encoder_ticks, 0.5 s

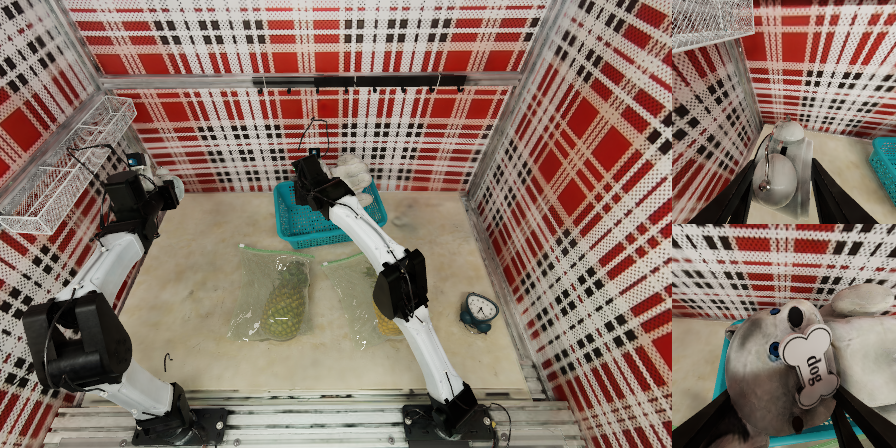R joints 35 140 144 -45 24 17, 563 -3 223, 80 6 -60, 9 -100 2, 82. L joints 12 94 75 1 -1 0, 510 412 289, 93 20 -32, 21 -98 0, 58. Camera -110 -48 869, 64 -1 -77, -1 -100 0
2443,3643,3692,1541,2321,2243,82,2185,3114,2898,2057,2041,2045,58

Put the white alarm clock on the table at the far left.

2441,3637,3679,1561,2322,2231,41,2203,3233,2890,2210,2061,2054,17
